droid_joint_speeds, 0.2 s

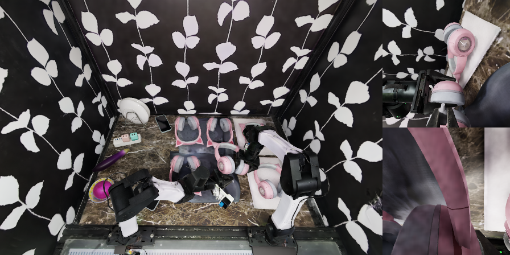R joints 10 108 81 -75 -14 25, 287 -214 95, -23 22 -95, -30 -94 -14, 58. L joints -60 102 43 44 14 85, 204 -129 150, 25 -93 -25, -22 20 -96, 10. Camera -109 58 897, 64 -1 -77, 0 -100 2

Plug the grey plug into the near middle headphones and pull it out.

[0.00, 0.00, 0.00, 0.00, 0.00, 0.00, 0.82, 0.08, 0.09, 0.08, 0.02, 0.12, 0.01, 1.00]
